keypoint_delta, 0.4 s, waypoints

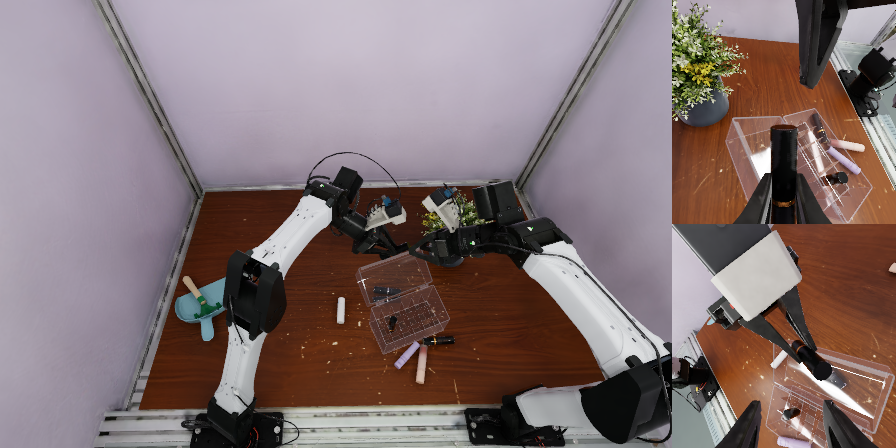R 167 613 424, -74 60 29, 63 47 62, 44. L 116 668 459, 81 53 -25, -16 -20 -97, 18. Camera 868, -2 78 63, 100 2 0

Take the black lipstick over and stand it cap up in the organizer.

R502486504490479501491487509 L497469484509489513507478479
